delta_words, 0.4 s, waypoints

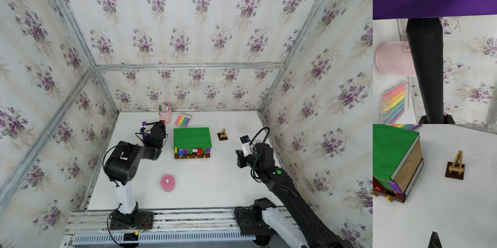R 270 708 398, -29 60 75, 93 0 36, 0. L -156 738 624, -1 16 99, 0 -99 16, 19. Camera 884, 0 77 64, 100 0 0

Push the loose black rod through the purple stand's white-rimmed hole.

R right 0 tipaway 0 L left 1 up 4 near 3 cw 1 close 19
